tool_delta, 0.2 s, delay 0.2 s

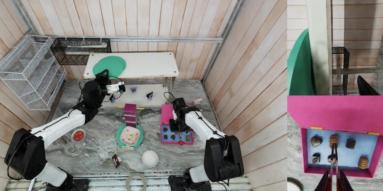R 199 796 393, 0 99 16, 100 0 5, 20. L -186 558 581, 15 5 99, 0 100 -5, 70. Camera 882, 1 78 63, 100 -1 0

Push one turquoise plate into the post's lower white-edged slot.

R500500500500500500494 L503518490492500503499
